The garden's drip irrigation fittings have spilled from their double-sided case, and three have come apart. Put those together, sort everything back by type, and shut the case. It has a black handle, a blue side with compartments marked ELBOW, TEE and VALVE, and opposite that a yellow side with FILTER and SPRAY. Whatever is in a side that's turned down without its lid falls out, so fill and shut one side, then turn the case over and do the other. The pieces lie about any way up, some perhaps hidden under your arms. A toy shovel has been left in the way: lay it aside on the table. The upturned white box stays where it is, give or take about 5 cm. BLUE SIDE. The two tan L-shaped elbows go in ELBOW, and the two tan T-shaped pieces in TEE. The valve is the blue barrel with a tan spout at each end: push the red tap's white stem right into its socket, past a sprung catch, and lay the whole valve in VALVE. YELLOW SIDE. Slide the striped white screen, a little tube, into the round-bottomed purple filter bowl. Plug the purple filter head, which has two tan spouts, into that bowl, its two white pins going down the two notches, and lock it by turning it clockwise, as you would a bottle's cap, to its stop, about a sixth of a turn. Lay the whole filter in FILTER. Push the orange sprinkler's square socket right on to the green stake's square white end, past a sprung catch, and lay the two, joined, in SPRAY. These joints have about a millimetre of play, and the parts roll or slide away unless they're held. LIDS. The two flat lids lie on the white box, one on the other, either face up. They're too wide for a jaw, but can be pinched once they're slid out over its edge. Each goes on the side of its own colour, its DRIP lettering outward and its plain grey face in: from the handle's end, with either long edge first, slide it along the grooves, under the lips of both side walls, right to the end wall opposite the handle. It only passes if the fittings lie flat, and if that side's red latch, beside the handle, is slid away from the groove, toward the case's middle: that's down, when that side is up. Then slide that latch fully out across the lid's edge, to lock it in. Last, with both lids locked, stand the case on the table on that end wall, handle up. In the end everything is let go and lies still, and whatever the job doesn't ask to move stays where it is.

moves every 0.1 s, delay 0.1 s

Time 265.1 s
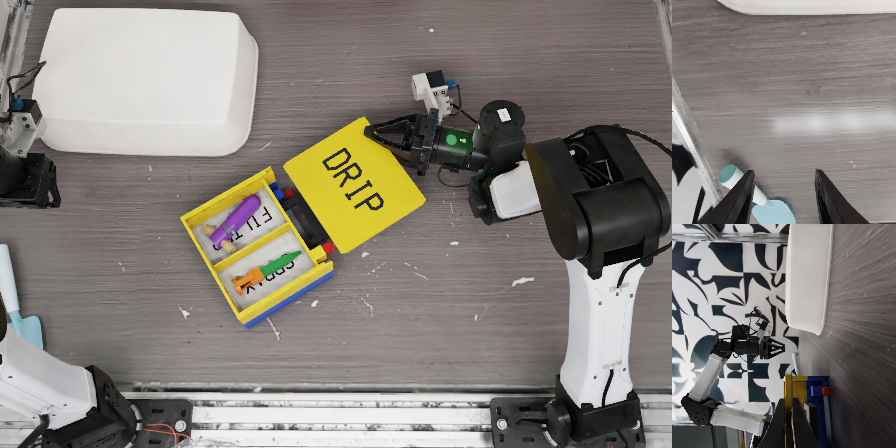C571 R509693354403504523504600502005 L391695327500600500600500495048

hold
R495498499502501501496
R492495498504502502496
R490496496503502502496
R488499493
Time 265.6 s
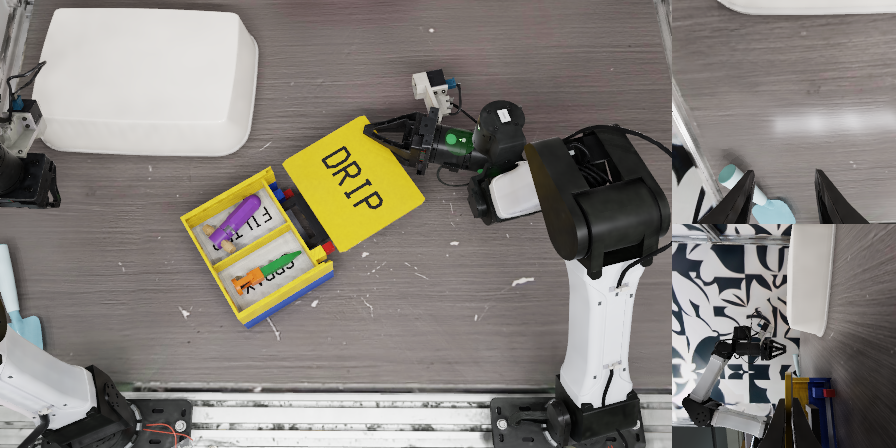C571 R508692354403503524503600503005 L391695327500600500600500495048

R489503492501500500496
R491505492
R495506495
R497507495
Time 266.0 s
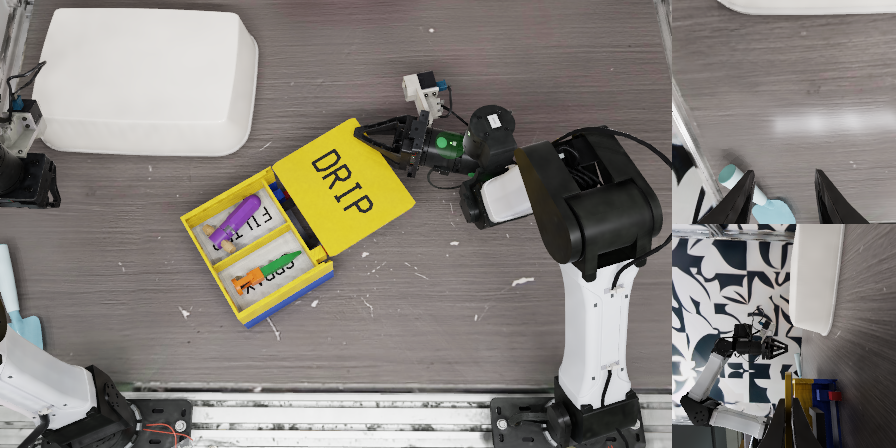C571 R505691353403502524503600504005 L391695327500600500600500495048

R498508496
R498510496
R498510496
R499512496
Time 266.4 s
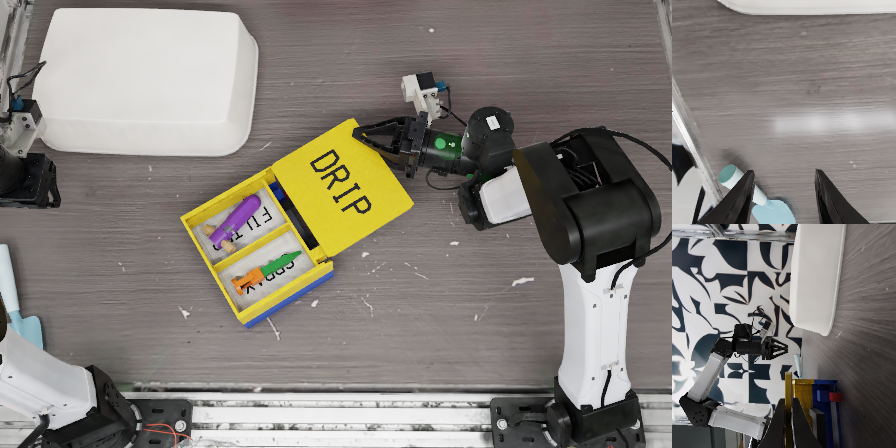C571 R504691352403501524503600505005 L391695327500600500600500495048

R499512496
R499513496
R499513496
R499514496
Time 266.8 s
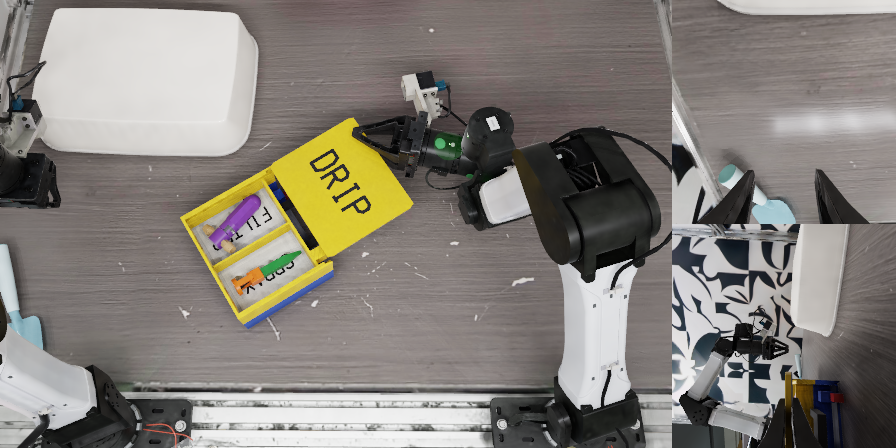C571 R504690352403501524502600506005 L391695327500600500600500495048

R499513497
R499512498
R500507499
R500504499
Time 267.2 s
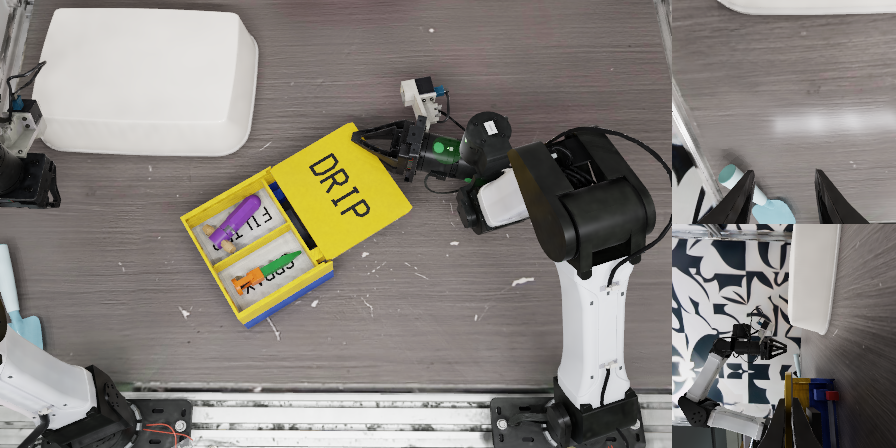C571 R504693352403501524502600504005 L391695327500600500600500495048

R500504499
R500504499
R500504499
R500503499
R500503499
R500502499
R500502499
R500502499
R499502499
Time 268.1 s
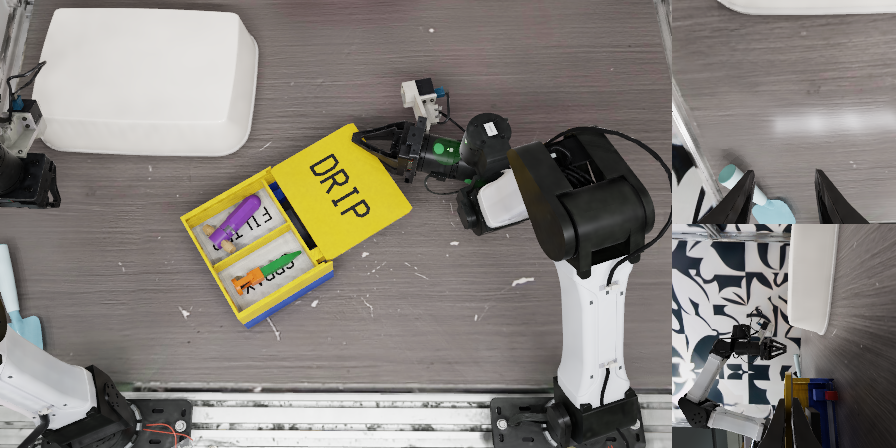C571 R504693352403502525502600503005 L391695328500600500600500495048

hold
R499502498
R498503498
R497503497
R496503497
R495503496501499499496
R494503495
R493503494
R492503494
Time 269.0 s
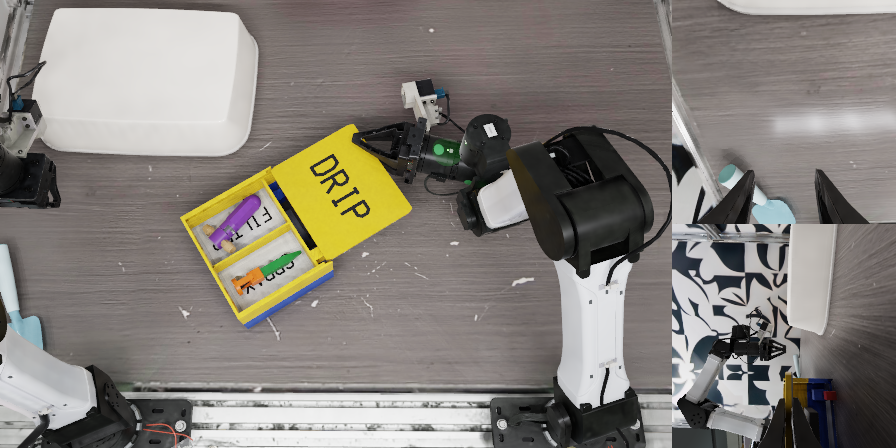C571 R504694352403502525502600503005 L391695328500600500600500495048

R490502493
R489502492
R489502492
R490502492
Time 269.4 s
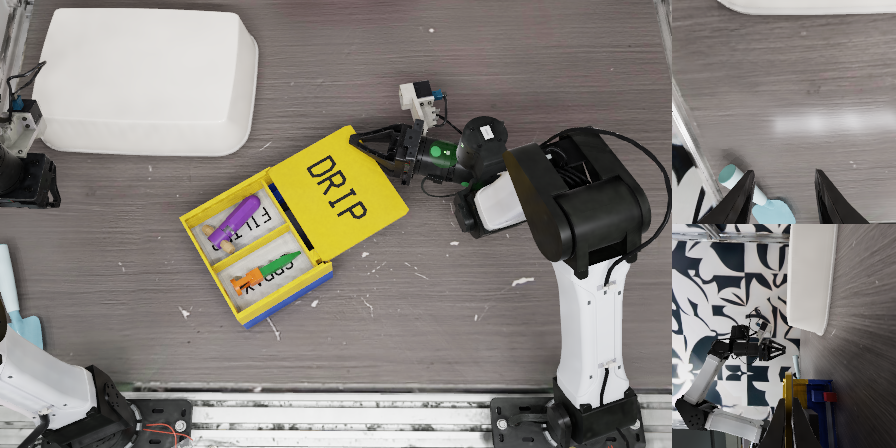C571 R503694351403502526503600504005 L391695328500600500600500495048

R491502492
R491502492
R492501493500497499496
R492501493500497499496
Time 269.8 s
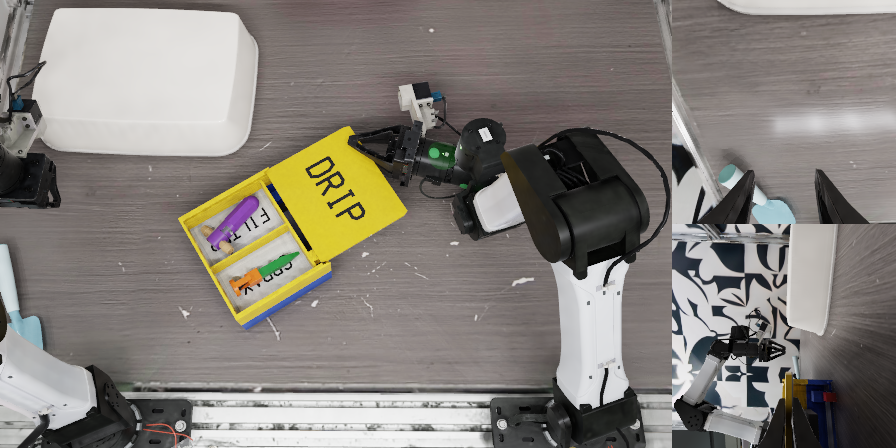C571 R503694351404502526503600504005 L391695328500600500600500495048

R492501493500497499496
R492501493500497499496
R492501493500497499496
R492501493500497499496
R495501494499496498496
R497500495497496498496
R502496498497496498496
R506492500497495498496
R515493506498495498496
R523493511498495499496
R526494514499496500496
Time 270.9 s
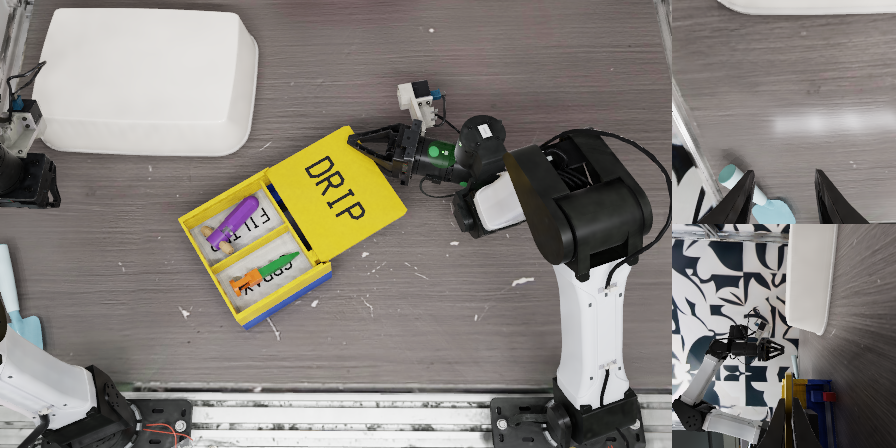C571 R503694351403503525504600504005 L391695328500600500600500495048

R527494516499499500496
R514493511
R502493506500501500496
R498493502
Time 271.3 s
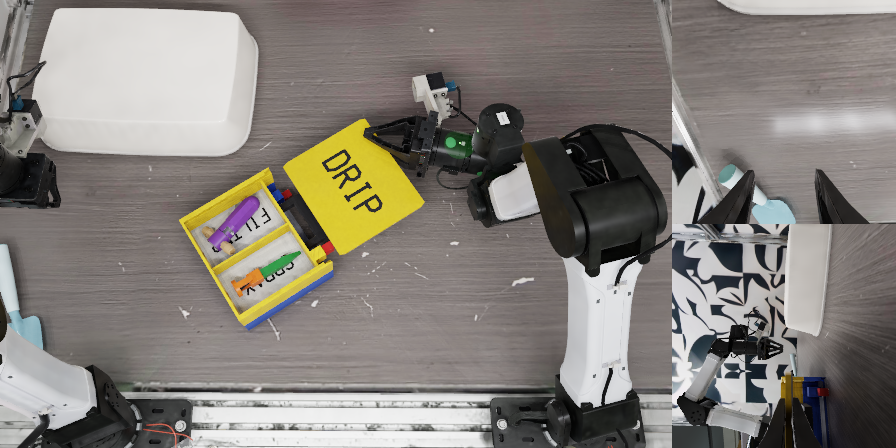C571 R509694354403504524505600506005 L391695328500600500600500495048

R497492500496500502496
R498492501493500503496
R499491502493500503496
R499490502493500503496
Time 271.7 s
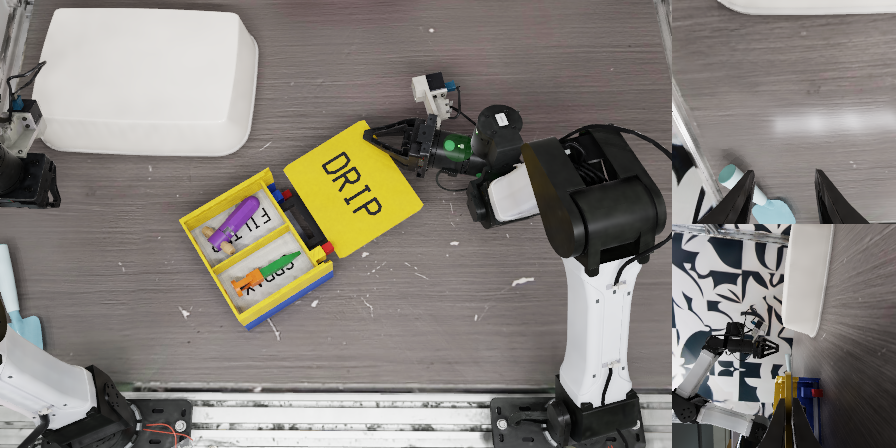C571 R509695354403504524507599509005 L391695328500600500600500495048

R499490502493500503496
R499490503493500503496
R499490502493500503496
R499490502493500503496
R499490502493500503496
R499491502495500502496
R499491502496500502496
R500491502
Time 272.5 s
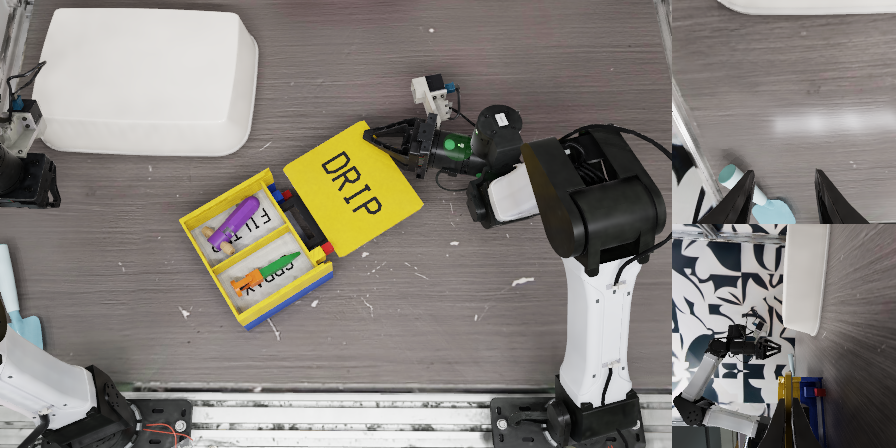C571 R509695354403504524505600504005 L391695328500600500600500495048

R500491502
R500492502
R500493502
R501497502
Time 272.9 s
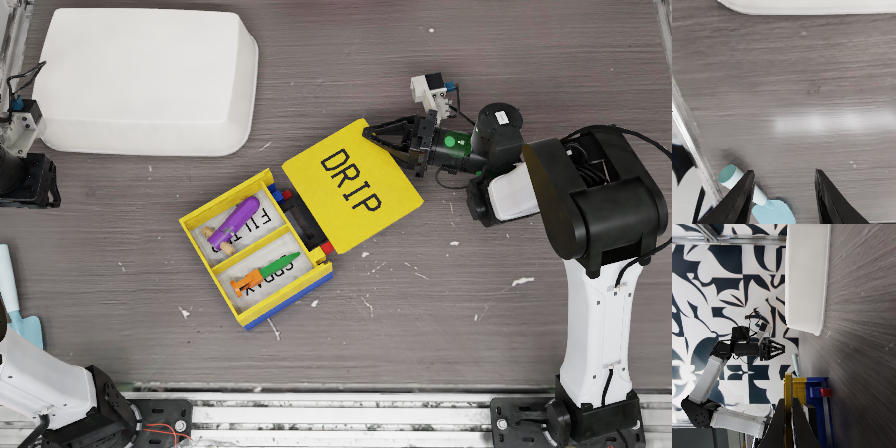C571 R508693354403503524504600502005 L391695328500600500600500495048

hold
hold
hold
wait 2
R496500499502500500496
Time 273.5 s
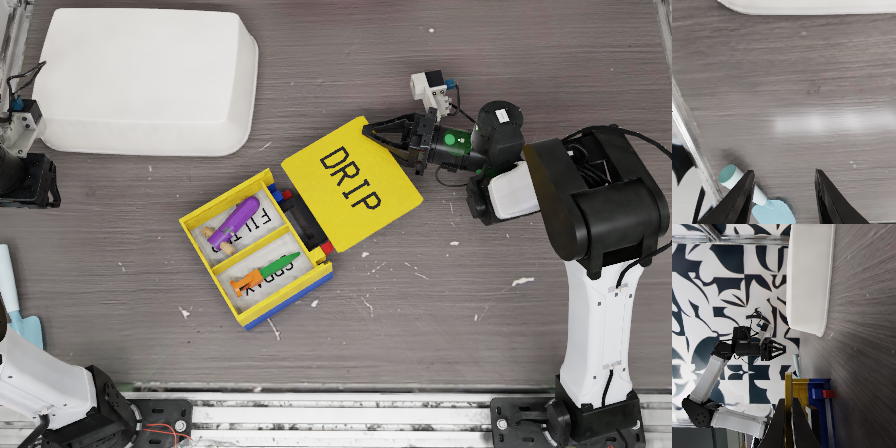C571 R508692354403503524504600502005 L391695328500600500600500495048

R492498497503500500496
R489498495
R487498493
R489500493
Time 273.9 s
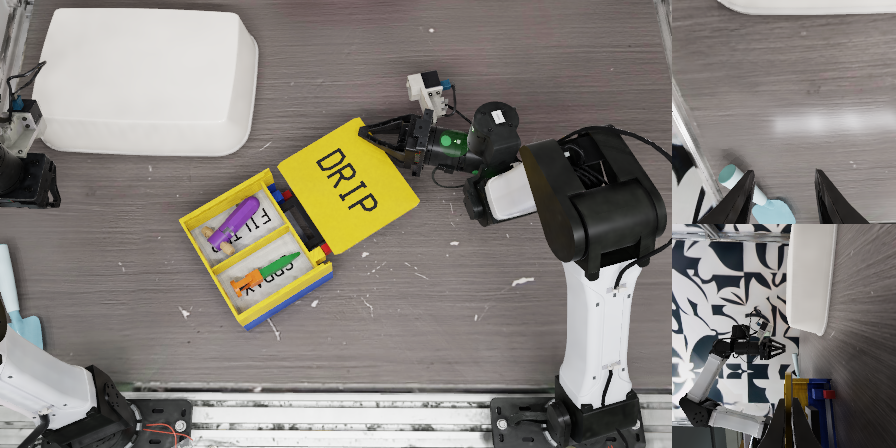C571 R506692353403503523504600503005 L391695328500600500600500495048

R492502494
R495503495
R497505496
R499507496
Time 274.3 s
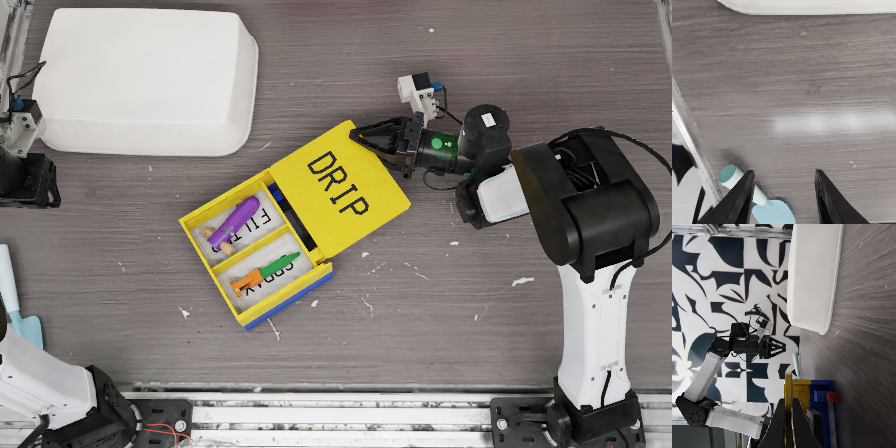C571 R503692352403503523504600505005 L391695328500600500600500495048

R499509496500500500496
R499510496
R499511496
R499511496
R499511496
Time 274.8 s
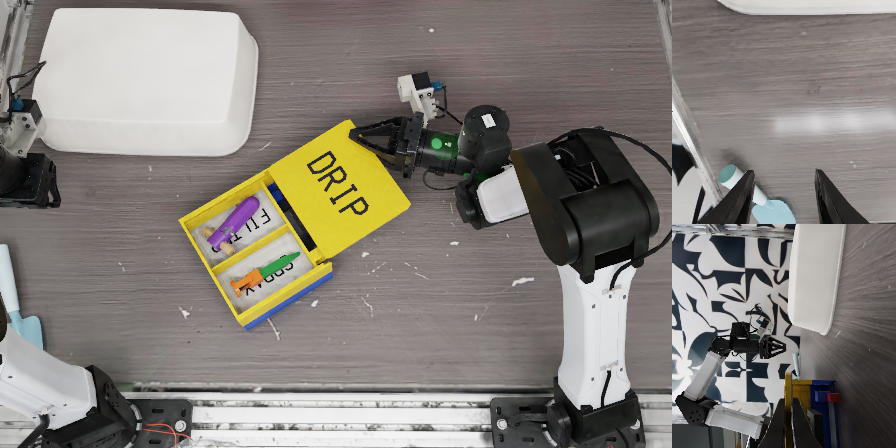C571 R503691352403502523504600506005 L391695328500600500600500495048

R499512496
R499512496
R499512496
R500511497
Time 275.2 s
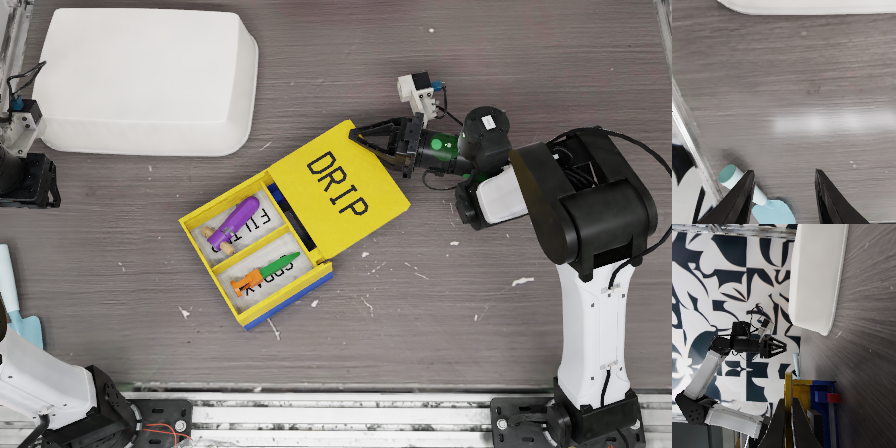C571 R503692352403502523503600506005 L391695328500600500600500495048

R500510497
R499508497
R499506497
R499504497
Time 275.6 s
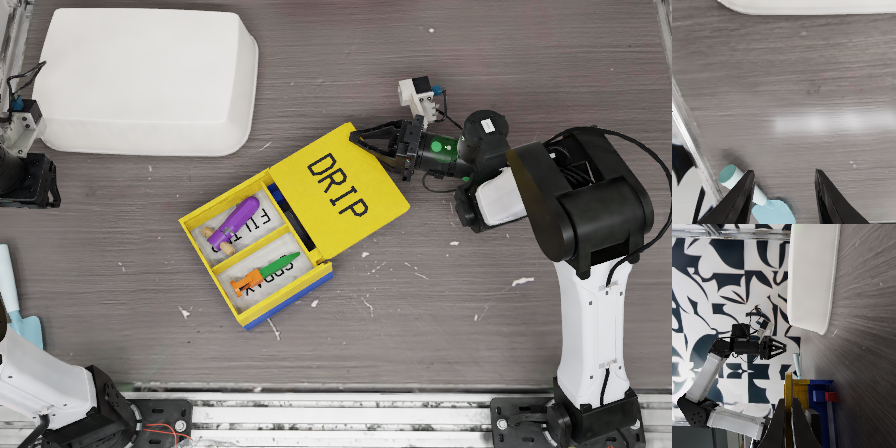C571 R503693352403502524503600503005 L391695328500600500600500495048

R499504498
R499503498
R499503498
R501501497500498498496
R503499497498496498496
R511497502499496499496
R519495507499496499496
R525495512499497499496
R529495516500499499496
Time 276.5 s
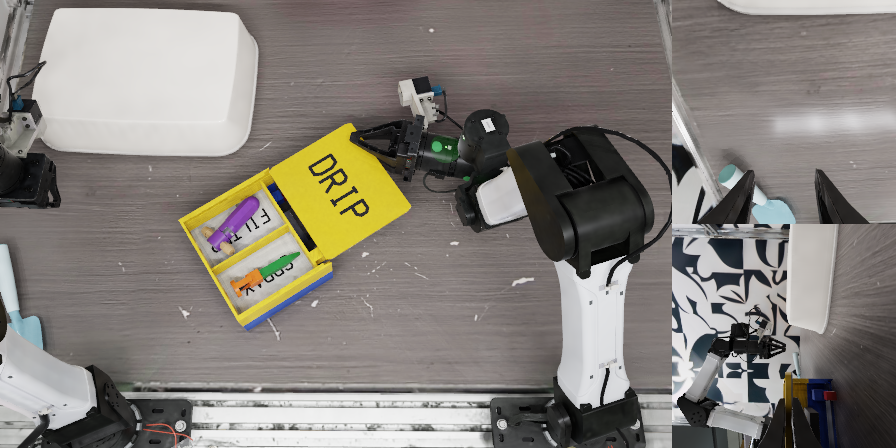C571 R504694352403502522503600503005 L391695328500600500600500495048

R519494513
R507492509502502500496
R499491503499501501496
R498492501496500502496
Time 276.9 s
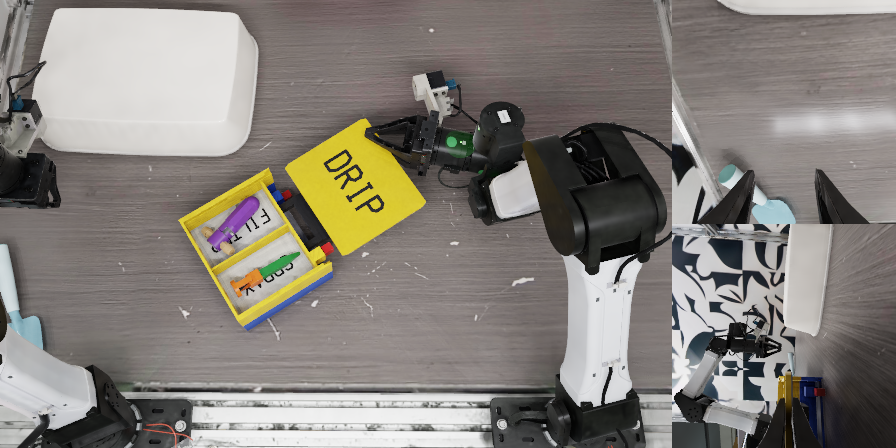C571 R509694354403504523505600507005 L391695328500600500600500495048

R499491502495500502496
R502491504495501502496
R503491505495501502496
R503491505495501502496
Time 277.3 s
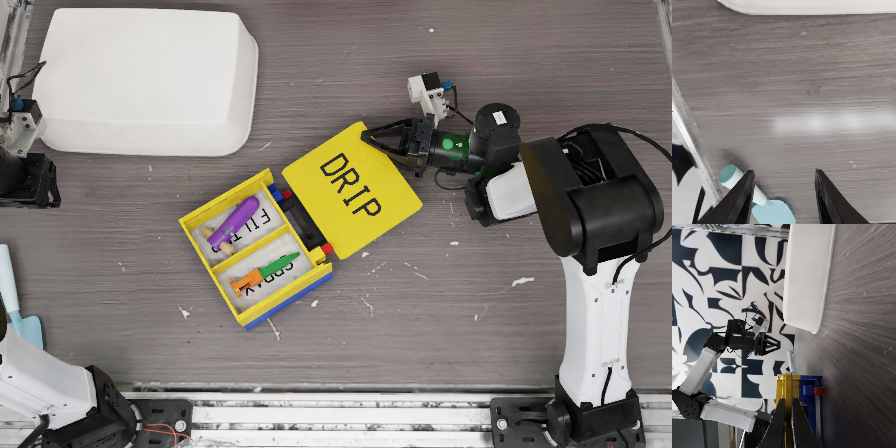C571 R508695353402504521506599508005 L391695328500600500600500495048

R503491505494501502496
R503491505494502502496
R503491505494501502496
R503491505495501502496
R503491505496501502496
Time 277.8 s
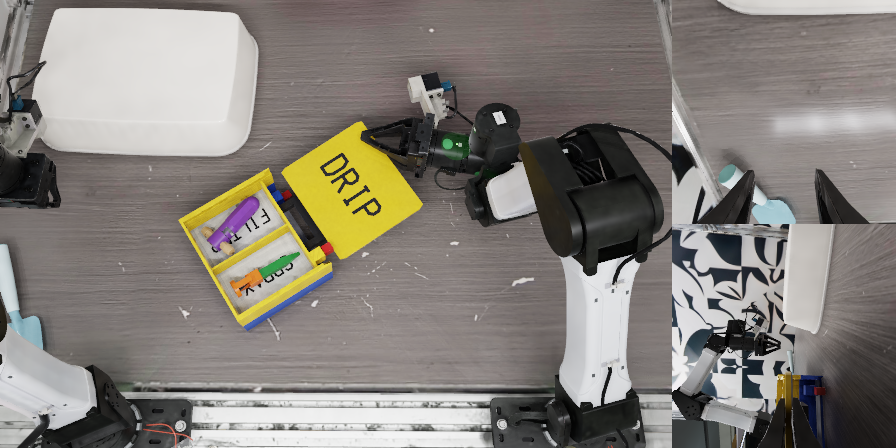C571 R508695353402504522505600506005 L391695328500600500600500495048

R501491504
R500491503
R500491503
R500492502
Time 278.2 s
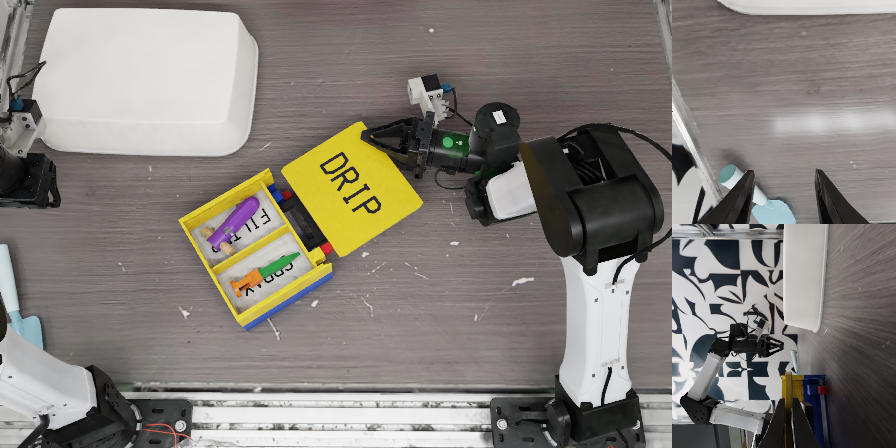C571 R508694353402504522504600501005 L391695328500600500600500495048

R500494502
R501497501
hold
hold
